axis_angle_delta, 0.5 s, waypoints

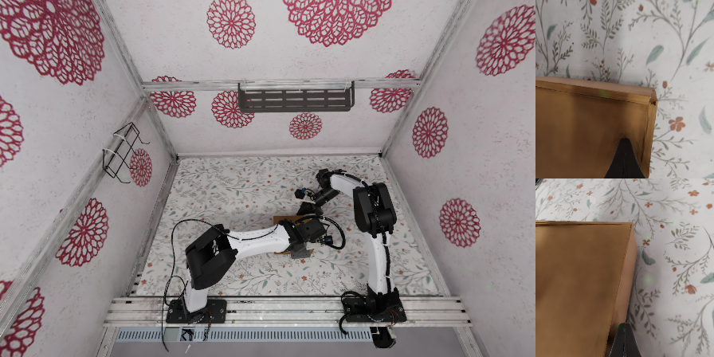R 361 -82 45, -26 73 -63, 97 19 -17, 0. L 215 -74 63, 31 -23 -92, -95 -6 -31, 0. Camera -126 41 891, 63 1 -78, -1 -100 -2

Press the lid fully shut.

right position: 0.0 0.0 0.0; rotation: -0.85 -0.52 0.09 0.1
left position: 0.1 0.1 0.0; rotation: 0.82 0.55 0.14 1.1
